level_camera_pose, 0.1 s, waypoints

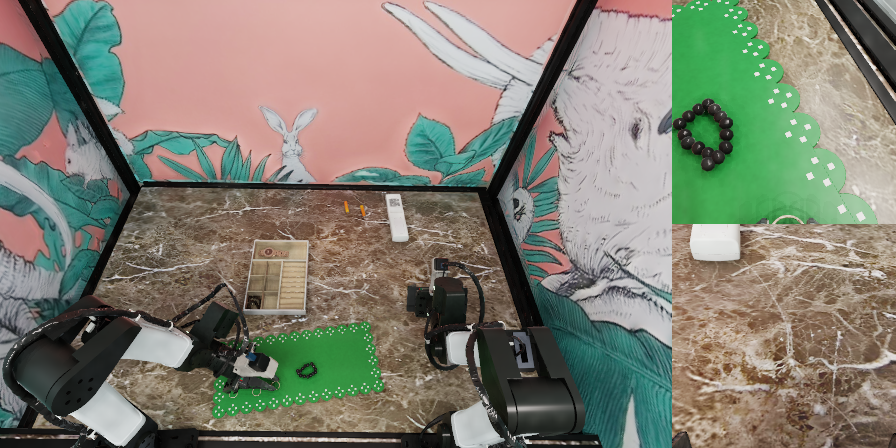R 257 827 464, 11 55 83, 99 -8 -8, 91. L -127 861 244, 82 52 -24, -27 -3 -96, 18. Camera 884, 1 78 63, 100 -2 0
R564707366511555583599492492091 L468715311582552476473497404018

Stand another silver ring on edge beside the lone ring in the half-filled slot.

L470707318581557483486490401014
